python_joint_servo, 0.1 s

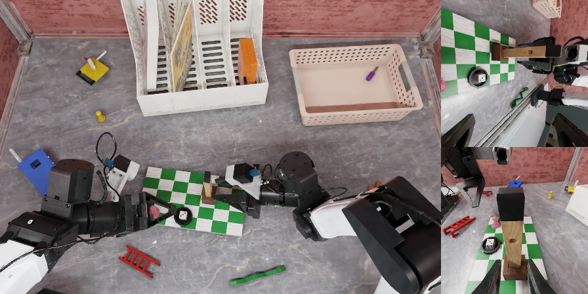R joints 31 108 32 55 -49 -15, 265 5 77, 13 96 -26, 99 -14 -2, 31. L joints -14 58 31 -26 46 -35, 194 123 132, 19 -80 -57, -4 -58 81, 93. Camera 12 -6 847, 42 1 -91, 2 -100 -1
right.servo_j([0.541, 1.887, 0.551, 0.953, -0.854, -0.269])
right.gripper.move(0.031)
left.servo_j([-0.241, 1.011, 0.534, -0.458, 0.804, -0.610])
left.gripper.move(0.093)

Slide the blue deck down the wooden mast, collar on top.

right.servo_j([0.490, 1.758, 0.534, 0.828, -0.924, -0.316])
left.servo_j([-0.219, 0.818, 0.622, -0.725, 0.411, -0.645])
left.gripper.move(0.094)
